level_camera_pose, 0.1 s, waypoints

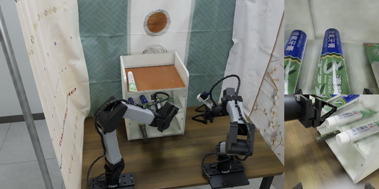R 261 846 1099, -85 41 33, 36 1 93, 71. L 36 864 1163, -31 24 92, 95 1 32, 66. Camera 1061, -1 55 83, 100 1 0
R565711525415541533536501593071 L509716541469524592595501532066

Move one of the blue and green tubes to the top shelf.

R565711525414541531535501594070 L508722542469525592595501532065
